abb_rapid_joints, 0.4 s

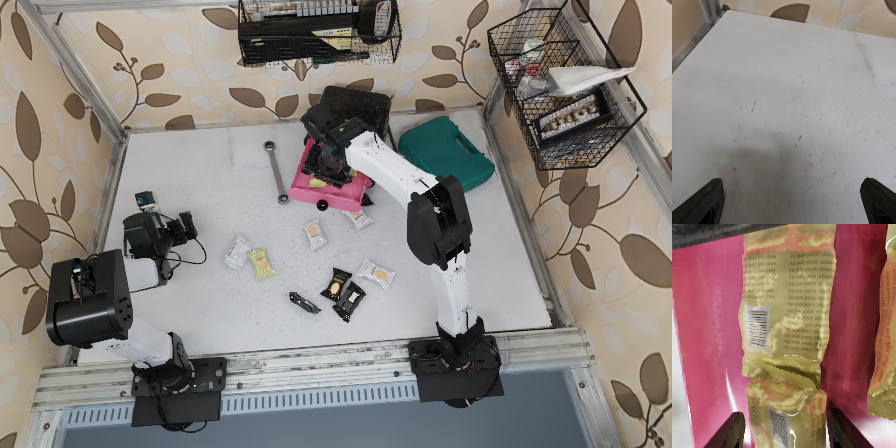R joints 33 118 108 -55 1 55, 419 -36 154, 35 22 -91, -31 -89 -34, 51. L joints 10 89 23 34 5 -4, 373 357 70, 85 6 -52, 14 -98 11, 90. Camera -193 -37 969, 50 -3 -87, -8 -100 -1
T_ROB_R: MoveAbsJ [32.9,118.5,108.0,-55.2,0.7,54.7], vmax, fine, tool0;
T_ROB_R: g_MoveTo 51.0;
T_ROB_L: MoveAbsJ [10.3,88.8,22.9,34.5,4.6,-4.4], vmax, fine, tool0;
T_ROB_L: g_MoveTo 89.8;

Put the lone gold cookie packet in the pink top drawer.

T_ROB_R: MoveAbsJ [32.3,115.5,104.1,-54.4,-0.4,53.5], vmax, fine, tool0;
T_ROB_R: g_MoveTo 49.8;
